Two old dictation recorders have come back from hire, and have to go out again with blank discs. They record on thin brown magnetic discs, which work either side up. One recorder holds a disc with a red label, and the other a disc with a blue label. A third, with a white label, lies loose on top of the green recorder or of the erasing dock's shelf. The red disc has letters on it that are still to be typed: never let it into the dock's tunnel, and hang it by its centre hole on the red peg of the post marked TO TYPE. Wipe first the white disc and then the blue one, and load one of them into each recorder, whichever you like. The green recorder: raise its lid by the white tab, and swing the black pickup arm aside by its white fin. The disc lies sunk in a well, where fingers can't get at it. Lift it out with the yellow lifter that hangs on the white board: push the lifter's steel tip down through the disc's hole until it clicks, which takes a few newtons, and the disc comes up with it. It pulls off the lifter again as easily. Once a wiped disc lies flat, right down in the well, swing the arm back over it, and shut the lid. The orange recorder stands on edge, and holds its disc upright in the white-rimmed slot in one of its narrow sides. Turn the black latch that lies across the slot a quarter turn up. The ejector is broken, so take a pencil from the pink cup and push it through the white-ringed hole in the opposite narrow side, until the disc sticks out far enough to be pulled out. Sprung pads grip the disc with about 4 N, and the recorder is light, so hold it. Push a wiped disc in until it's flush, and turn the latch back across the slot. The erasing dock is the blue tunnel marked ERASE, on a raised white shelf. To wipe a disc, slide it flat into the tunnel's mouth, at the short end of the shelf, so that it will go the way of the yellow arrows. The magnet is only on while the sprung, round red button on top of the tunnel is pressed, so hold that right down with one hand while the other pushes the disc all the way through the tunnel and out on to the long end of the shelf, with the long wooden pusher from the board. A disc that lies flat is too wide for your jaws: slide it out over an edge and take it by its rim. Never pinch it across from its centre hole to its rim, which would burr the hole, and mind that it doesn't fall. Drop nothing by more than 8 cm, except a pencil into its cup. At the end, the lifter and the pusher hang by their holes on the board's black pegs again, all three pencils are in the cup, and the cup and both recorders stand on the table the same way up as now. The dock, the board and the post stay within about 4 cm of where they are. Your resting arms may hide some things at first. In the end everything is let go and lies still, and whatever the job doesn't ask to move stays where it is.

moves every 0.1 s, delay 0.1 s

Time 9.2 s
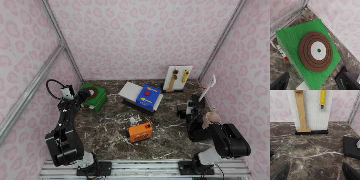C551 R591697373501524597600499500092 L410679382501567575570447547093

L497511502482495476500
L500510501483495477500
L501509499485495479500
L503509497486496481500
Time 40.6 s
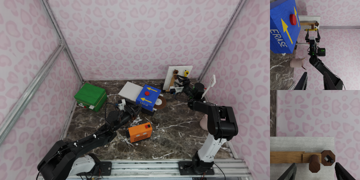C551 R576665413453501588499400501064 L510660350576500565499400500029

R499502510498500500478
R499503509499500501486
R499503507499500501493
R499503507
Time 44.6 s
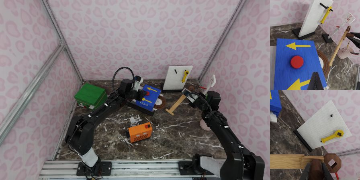C551 R590663375481539590561433542020 L521663378577544546563458435000

R518513469486521517490 L506518514510512524500
R518513470487521517490 L505519513509512523500
R518512471487522516490 L504519512509512522500
R519510472488523516490 L503518510507510520500
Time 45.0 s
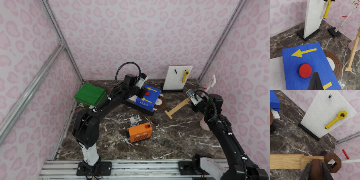C551 R593667367491550586579451537020 L522665384572553545562480424000

R519509472489523515490 L503517509506509518500
R520505474491524515490 L502516506505508516500
R520501475492524514490 L503515505503507514500
R520499477493525513490 L504514502502506511500
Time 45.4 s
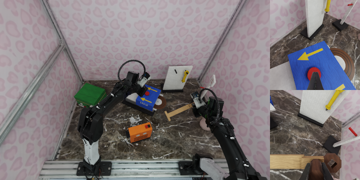C551 R597672359500561579592469525020 L522667388567559545559495419000

R521499477493525513490 L505513501501505509500
R521500478493525512490 L505512498499504506500
R521501479493525511490 L505510498498503504500
R517501482493525510490 L505509497498502503500
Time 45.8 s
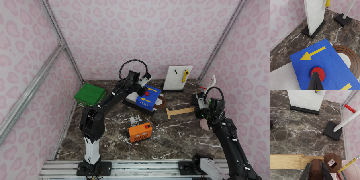C551 R602674353509570571598483505020 L522668389565562545557500418000

R516503485493525510490 L505508498498502502500
R515505489493526510490 L505507498498502502500
R515506492493526510490 L505507498498501502500
R514505495494527509490 L504505498
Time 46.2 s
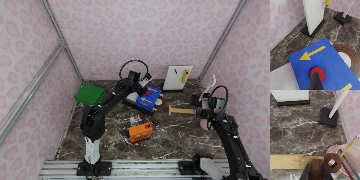C551 R606677350516578560598493482020 L522669389564563543556501417000

R512504497494527508490 L502502499
R512504500494527507490
R512505501494527506490 L499499501
R514505501495526505490
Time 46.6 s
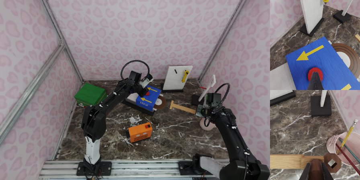C551 R608680351522585548592499461020 L523670388564564543555500417000

R514504500496523504490
R513502500497520503490
R508500501498515502490
R504499501498511501490
